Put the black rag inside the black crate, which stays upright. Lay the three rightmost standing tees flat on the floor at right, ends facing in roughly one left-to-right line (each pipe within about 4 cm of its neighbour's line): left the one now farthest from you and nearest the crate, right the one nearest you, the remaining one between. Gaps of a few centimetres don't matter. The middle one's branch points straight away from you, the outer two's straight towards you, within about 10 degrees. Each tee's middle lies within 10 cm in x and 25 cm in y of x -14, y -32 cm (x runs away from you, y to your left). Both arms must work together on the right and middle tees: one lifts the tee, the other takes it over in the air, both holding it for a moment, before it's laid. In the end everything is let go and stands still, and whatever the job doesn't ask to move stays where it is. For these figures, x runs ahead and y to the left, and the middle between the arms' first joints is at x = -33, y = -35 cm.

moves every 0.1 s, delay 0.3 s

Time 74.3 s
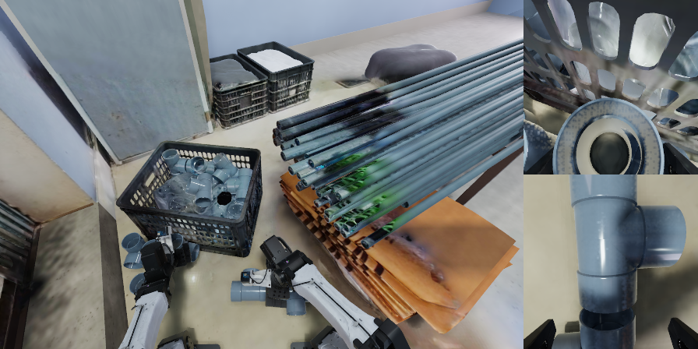C547 R501704310473596507505494600094 L413697347487557581599499517079

R499495500 L499496503
R499496501 L499497503
R499498501 L499497502
L499498502
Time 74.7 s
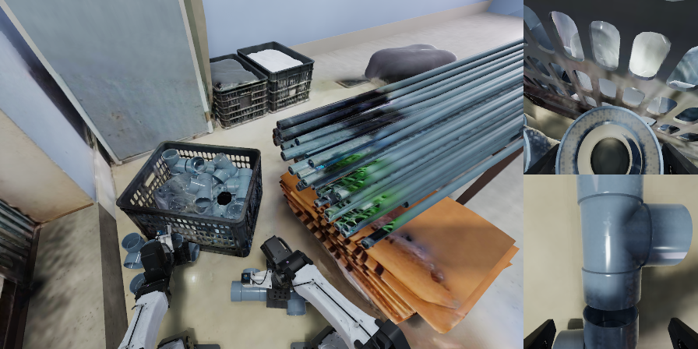C547 R501703310473596506504495600094 L413695348486555582599499517079

L499498501
L499498501
L500498501
L500498501
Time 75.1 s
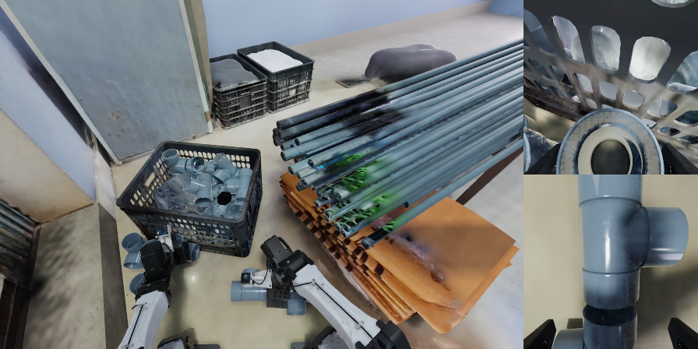C547 R501703310472596506503494600094 L413695348486554583599500517079

L500498501
L500498501
L500498501
L500498501
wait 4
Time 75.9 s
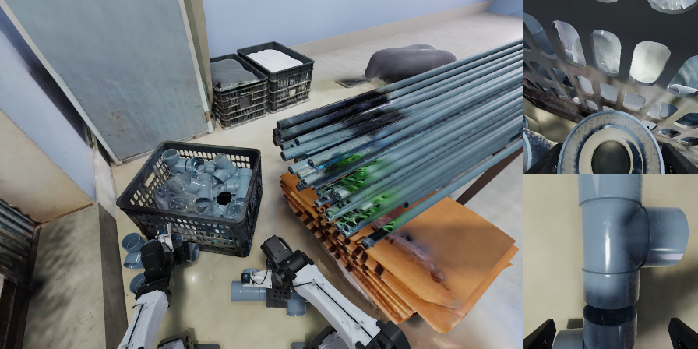C547 R501703310472596506503494600094 L413695349486554583599500517079

hold
L500501499499500499475
L500501499499500499475
L500501499499500499487
L501501499500500499488
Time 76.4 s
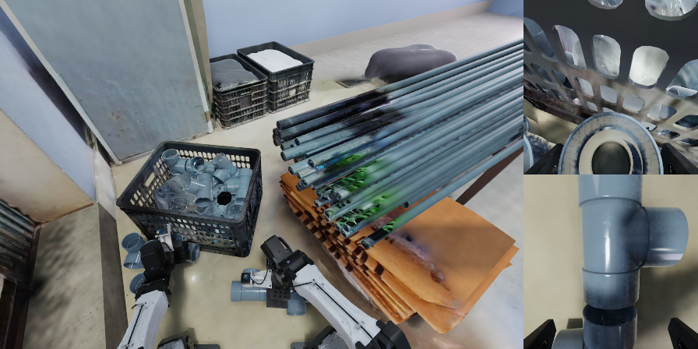C547 R501703310472596506503494600094 L413694349485554583598500517073

L501501499500500499488
hold
L507498494
L513495490
L523489481500501499490
L530485475
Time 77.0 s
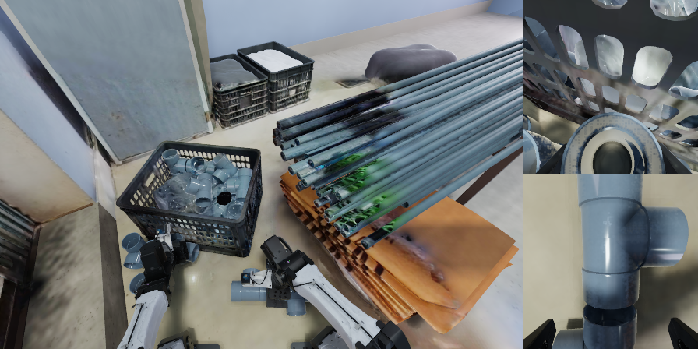C547 R501703310472596506503494600094 L412694349485554583598500518067

L539482471503507494490
L546485469504513490490
L549490472504521485490
L554493477504527482490
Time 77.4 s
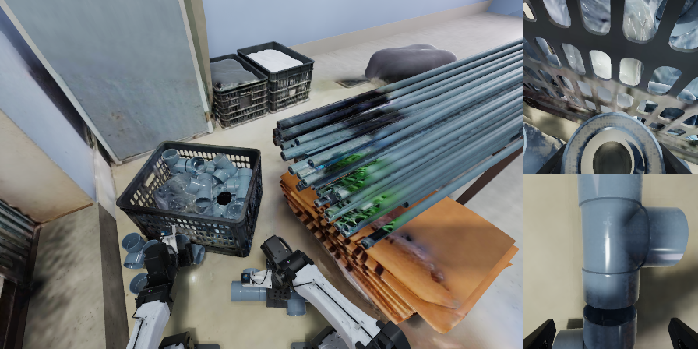C547 R501703310472596506503494600094 L421688344490552585599500512067

R500496503498500506500 L559492481505533479490
R500491506497499512500 L561490483507536478490
R499485510495498520500 L561486482509537478490
R496481510494495526500 L562480482511538477490
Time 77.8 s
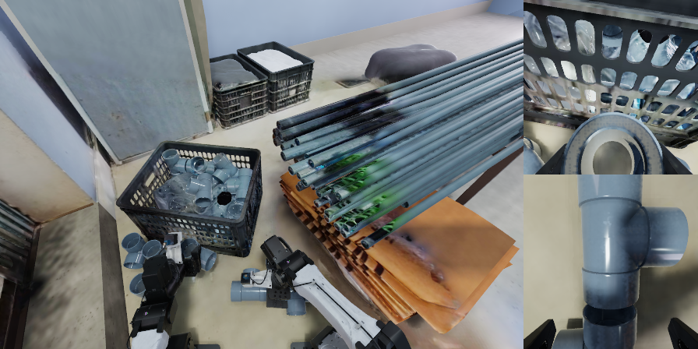C547 R501703310472596506503494600094 L435681336512545589599489493067

R493477510492492532500 L562473482514538477490
R491476509491490536500 L562468482516538477490
R488474508490489539500 L559468482516537479490
R487472507491489541500 L555469482515535480490
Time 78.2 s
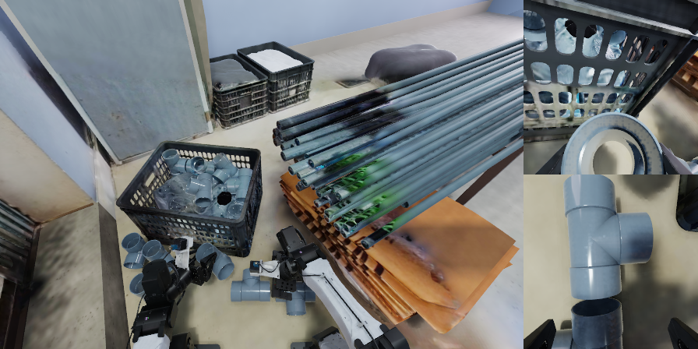C547 R503698315455589505509498600094 L451680331548535580587469461067

R481473505491490540500 L545469484515530483490
R477475502492491539500 L537470484515525485490
R466486496494493531500 L523473487513517489490
R459496492495496523500 L513478489511510493490
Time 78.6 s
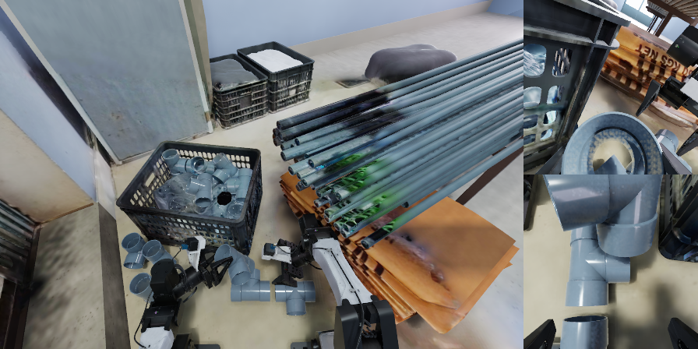C547 R503692322428569496503509600094 L468675327578516561561458433067

R461503491497498514500 L506483492509505496490
R467507493496500509500 L504489492507504498490
R481502499498502506500 L503494493505503499490
R490500501498502504500 L502496494503503499490
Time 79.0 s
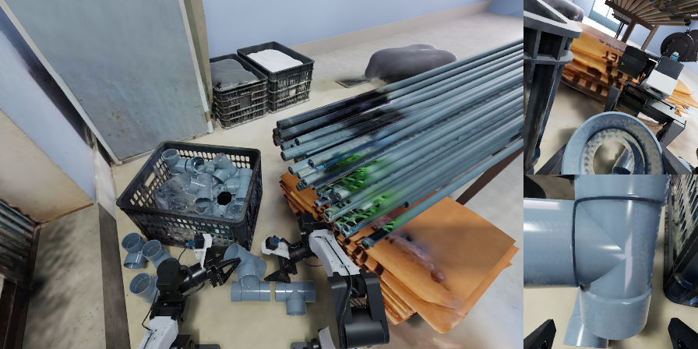C547 R494690322413548487492513599094 L475671326587505549546456423067

R496499500498502503500 L502498495503502499490
R497500497497501503500 L501499497
R497500495497500503500
R498501494497500502500
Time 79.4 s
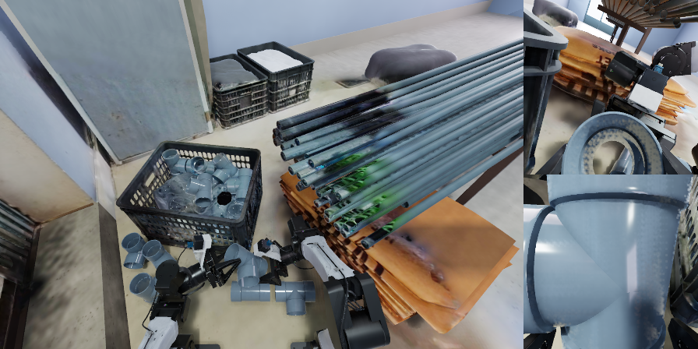C547 R488691322411545487492512599094 L475668325588502547543459420067

R498501494497500502500
R499500496
R499500498
hold
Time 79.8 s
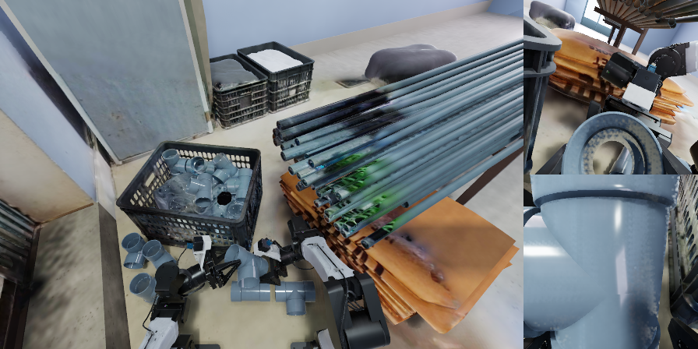C547 R488691322411543487493513599094 L475668324589500546542460419067

hold
hold
hold
R500500500500500499460
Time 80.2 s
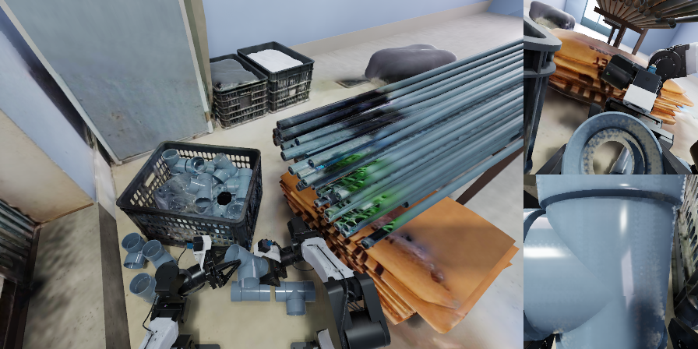C547 R488691321410542487492515599094 L475668324589500546542460419067

R500500500500500499460
R500500500500500499480
R500500500500500499489
R500500500500500499489
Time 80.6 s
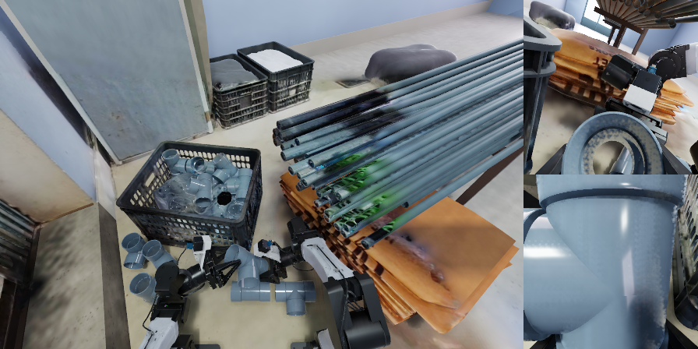C547 R487691321410542487492515599071 L475668324589500546542460419067

R500500500500500499489
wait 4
L495498499499500500528
L490496497499500500528
L482491494499500500520
R501498502 L475487493
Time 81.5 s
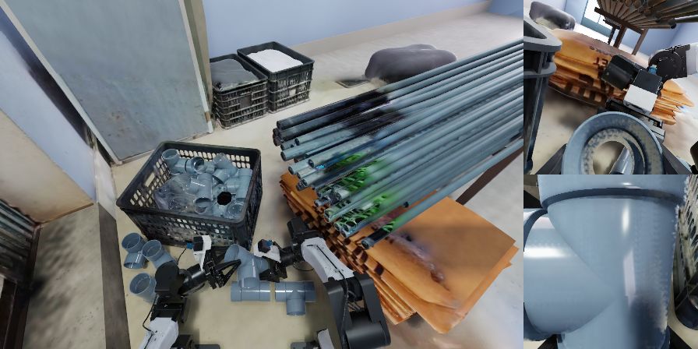C547 R487691321410542487493515599067 L475668324589500546542460419071

R493496494502500496490 L465485495497497499500
R485494486503500490490 L459485496495495497500
R475493475505501482490 L449490501491489494500
R471495471505503476490 L443494506489484491500
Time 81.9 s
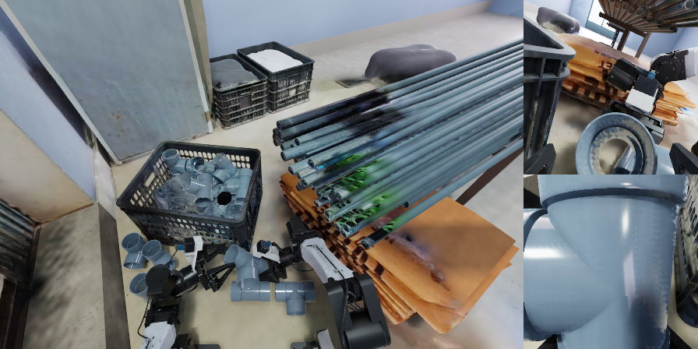C547 R487692321411544486493516598067 L468665323587499550546462420094

R469503475505506470490 L439494510489481490500
R467509483505509466490 L437494512489478490500
R464516500508511463490 L440495512489479491500
R464521512510512462490 L443492513491480492500
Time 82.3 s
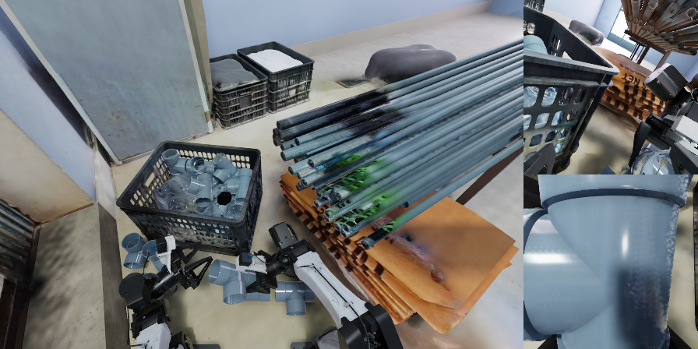C547 R478687309421559484488511599067 L450663326575499566558453433094

R466536525511513461490 L451496512491482492500
R469545532512512460490 L456502512491483492500
R480553531511510467490 L471502508494488495500
R489557527510508475490 L482501505497493498500
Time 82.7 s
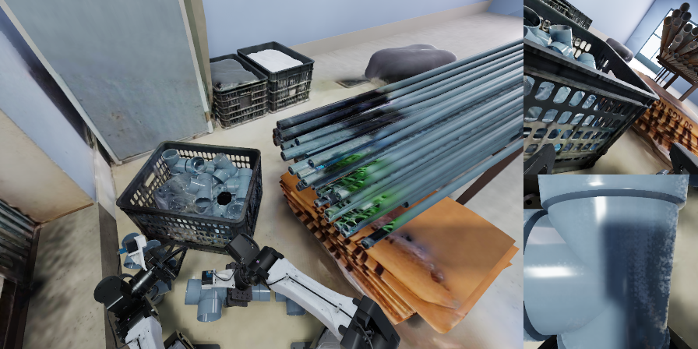C547 R464690302446583488491509599067 L430660330557500582567442453094

R502553519508506485490 L490501502498496499500
R504547515507504492490 L493499501
R500538513506502498490 L494498501
R497532511505501500490 L494497501
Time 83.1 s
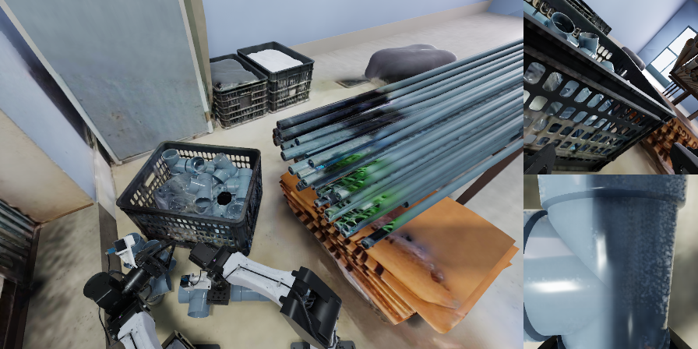C547 R457706308477597495500505600067 L423662333549503587567434464094

R494522511505501501490 L495497501
R494515510504500502490 L497499501
R494510509504500501490
R496510508503500501490
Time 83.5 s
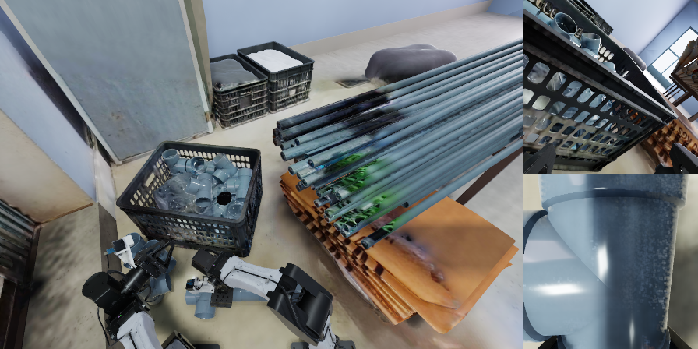C547 R459715309482598498502503600067 L422662333548503588567434466094

R498510507
R498510506
R499509505
R499506504
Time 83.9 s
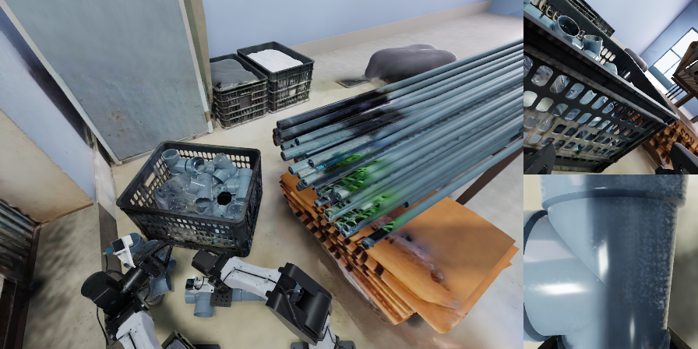C547 R458716309480598499502501600067 L421662333547503588568434466094

R500503503
R500501502
hold
hold
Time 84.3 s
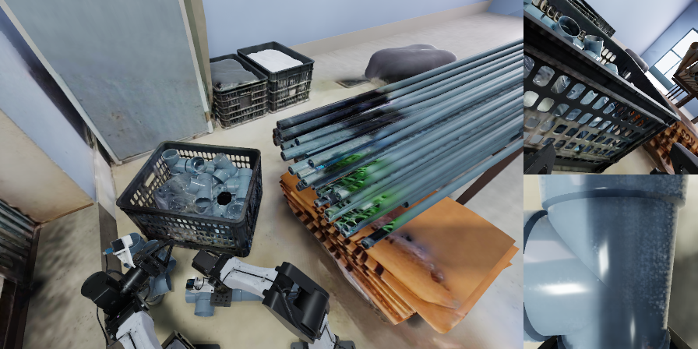C547 R457718310480598501503500600067 L421662333547503588568434467094

hold
R501500499500500499529
R501499499500500499529
R502495500500500499519
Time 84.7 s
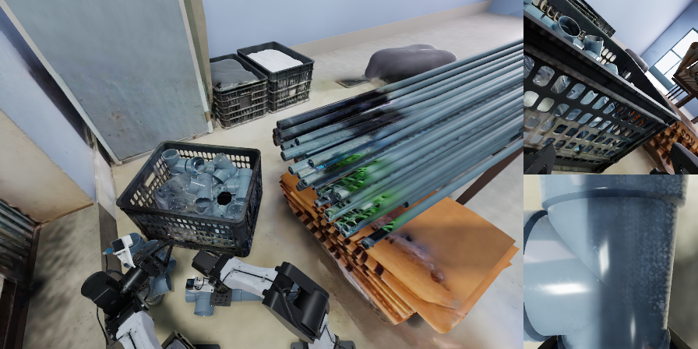C547 R457719311480598502503499600067 L421662333547503588568434467094

R503491500
R505481499
R506472500
R507459500
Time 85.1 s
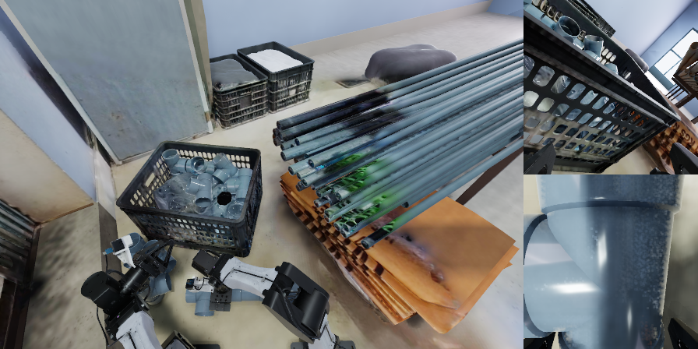C547 R457718311480598502503499600094 L421662333547503588568434467094

R509449500
R511444500
R513445498
R513462496
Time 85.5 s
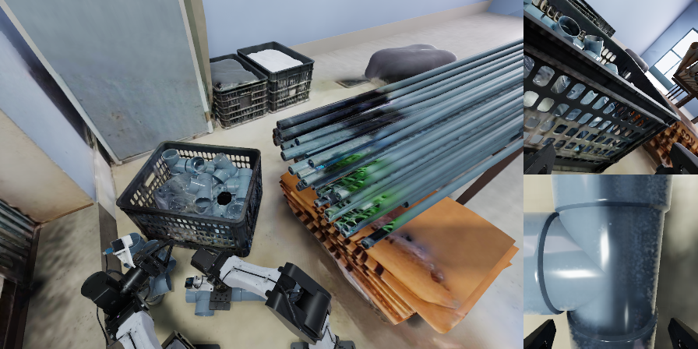C547 R458713311481598501502499600094 L421662333547503588568434467094

R512478495
R510489495
R507491497
R505490498
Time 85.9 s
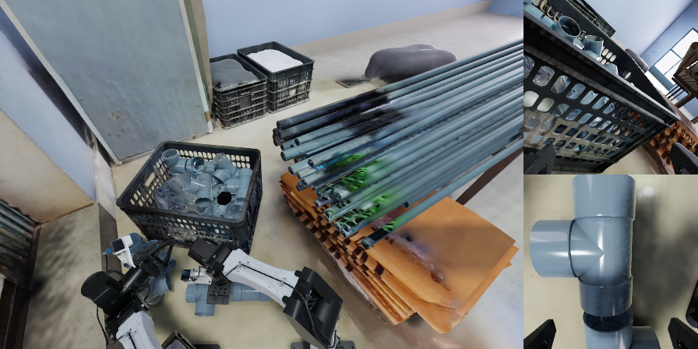C547 R459700312478598503503498600094 L421662333547503588568434467094

R503490500
R501491500
R499494501
R499498501
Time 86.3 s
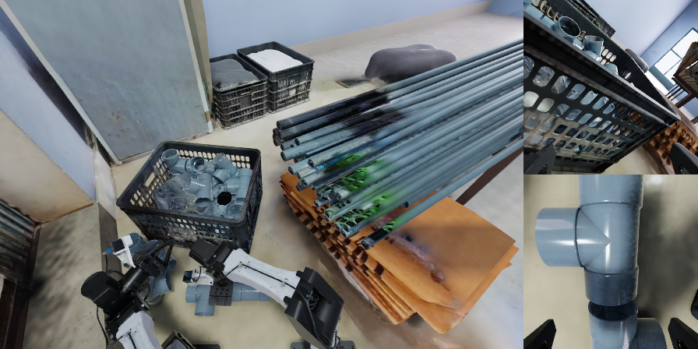C547 R461700310481598501502499600094 L421662333547503588568435467094

hold
hold
hold
hold
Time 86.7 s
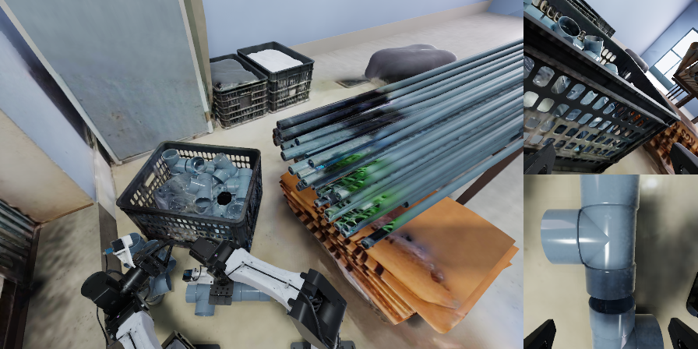C547 R461697311480598502502499600094 L421662333547503588568435467094

hold
hold
hold
hold
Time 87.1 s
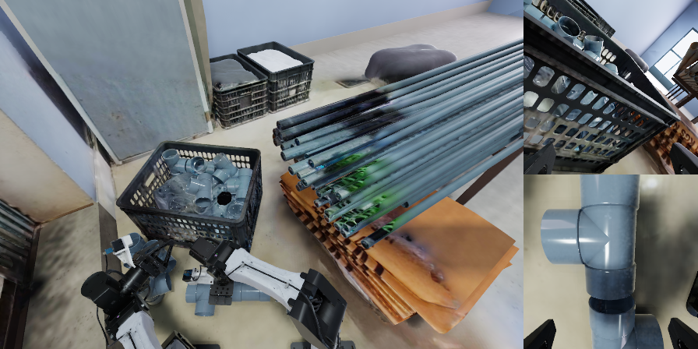C547 R461697311480598502502499600094 L421662333547503588568434467094

hold
hold
hold
hold
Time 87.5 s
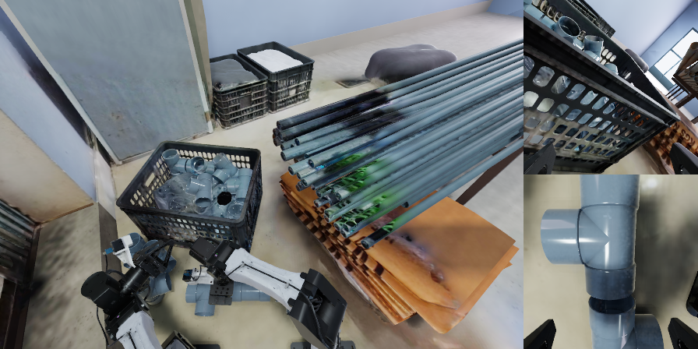C547 R461697311480598502502499600094 L421662333547503588568434467094

hold
hold
hold
hold
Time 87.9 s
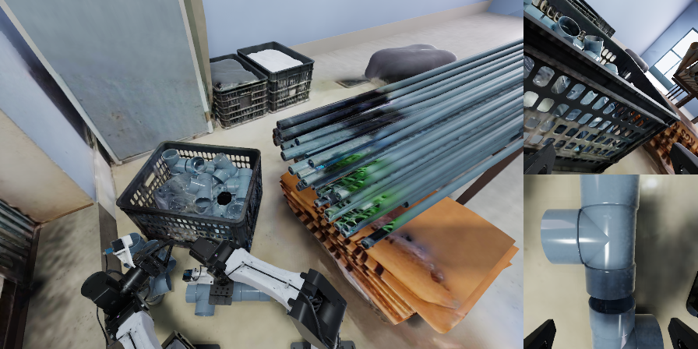C547 R461697311480598502502499600094 L421662333547503588568434467094

done
